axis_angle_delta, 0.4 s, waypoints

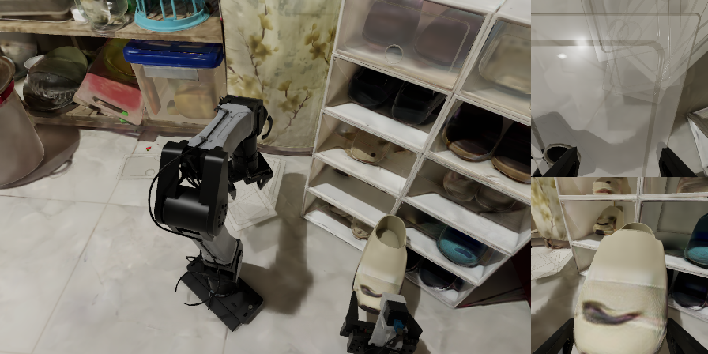R 134 17 152, 83 53 -14, 54 -84 -1, 81. L 178 404 128, -1 0 -100, 93 -37 -1, 69. Camera -196 5 786, 50 45 -74, 67 -74 0

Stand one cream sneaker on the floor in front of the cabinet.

right position: -0.6 -7.5 -5.0; rotation: 0.02 0.56 -0.83 5.8; gripper: 7.0
left position: -1.9 -6.0 2.1; rotation: -0.11 0.29 -0.95 4.7; gripper: 5.9
